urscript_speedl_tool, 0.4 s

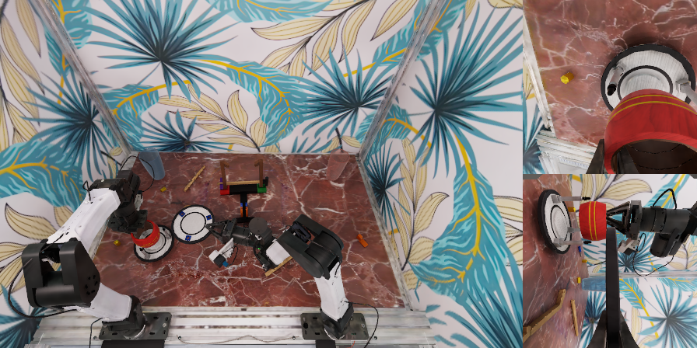R -160 766 381, -97 0 26, 0 -100 -1, 9. L -420 779 371, -19 98 -3, 98 19 6, 11. Camera 911, 2 78 63, 100 -2 0

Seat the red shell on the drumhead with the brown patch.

speedl(in_tool([0.004, 0.001, 0.001, 0.00, 0.01, 0.00]), a=5) # right
rq_move(255) # right
speedl(in_tool([0.003, 0.010, 0.059, 0.02, 0.00, 0.00]), a=5) # left
rq_move(255) # left
